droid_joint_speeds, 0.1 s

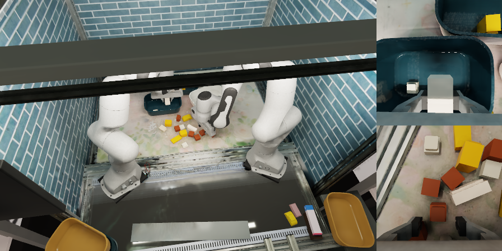R joints -28 17 19 -158 -32 170 4, 224 -80 47, -3 -2 -100, 90 44 -3, 52. L joints 10 22 13 -133 -6 154 19, 450 118 88, 0 4 -100, 1 -100 -4, 31. Camera -571 113 1191, 59 -8 -81, -13 -99 0

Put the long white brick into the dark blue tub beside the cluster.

[0.02, -0.01, -0.01, 0.00, -0.02, -0.01, 0.04, 0.32, 0.02, 0.00, -0.02, 0.00, 0.01, 0.01, -0.04, 0.67]
